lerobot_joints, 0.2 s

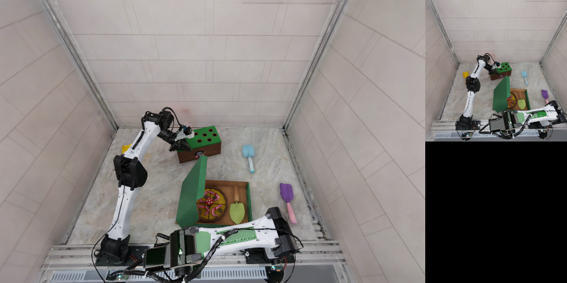R joints 98 101 96 -89 12 11, -8 -1 183, 22 -2 -97, -97 5 -23, 92. L joints -15 145 150 -92 54 79, 428 41 177, -20 -78 -59, 98 -18 -10, 0. Camera -122 -58 893, 64 -2 -77, -2 -100 1
{"right_j1.pos": 97.7, "right_j2.pos": 100.9, "right_j3.pos": 96.5, "right_j4.pos": -88.8, "right_j5.pos": 12.2, "right_j6.pos": 11.0, "right_grip.pos": 99, "left_j1.pos": -15.4, "left_j2.pos": 144.8, "left_j3.pos": 150.1, "left_j4.pos": -91.9, "left_j5.pos": 53.9, "left_j6.pos": 78.9, "left_grip.pos": 0}

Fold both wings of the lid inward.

{"right_j1.pos": 97.7, "right_j2.pos": 100.9, "right_j3.pos": 96.5, "right_j4.pos": -88.8, "right_j5.pos": 12.2, "right_j6.pos": 11.0, "right_grip.pos": 100, "left_j1.pos": -19.8, "left_j2.pos": 151.8, "left_j3.pos": 160.5, "left_j4.pos": -95.7, "left_j5.pos": 52.5, "left_j6.pos": 76.5, "left_grip.pos": 0}
